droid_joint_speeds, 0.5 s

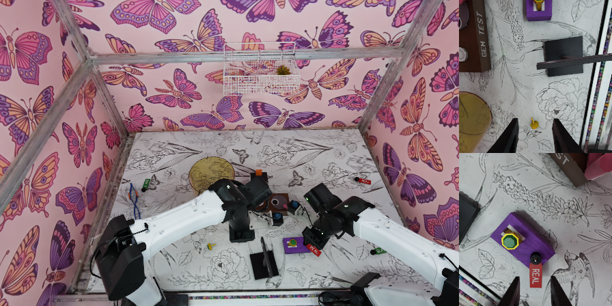R joints 30 69 43 -53 -4 -16, 183 -183 89, 13 15 -98, 72 -69 -1, 30. L joints -56 92 77 -64 3 33, 176 27 154, 5 -19 -98, -100 -2 -5, 36. Camera -117 66 887, 64 0 -77, -2 -100 -2

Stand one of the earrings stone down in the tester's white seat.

[0.00, 0.00, 0.00, 0.00, 0.00, 0.00, 0.66, 0.00, 0.04, 0.05, -0.07, -0.03, -0.03, 0.61]
